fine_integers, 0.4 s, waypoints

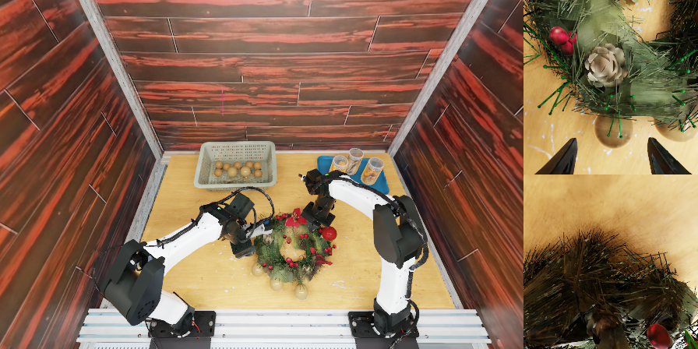R 296 -122 67, -18 17 -97, -61 -79 -3, 0. L 226 110 90, 9 -30 -95, -95 -32 1, 66. Camera -126 55 892, 64 1 -77, 0 -100 -1
29625,-12216,6732,-28558,9772,3411,0,22642,11028,8961,23809,-17016,3770,6560

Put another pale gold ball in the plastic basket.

29653,-12889,3812,-29067,9825,3353,58,22438,10782,4891,23482,-17270,3826,6576
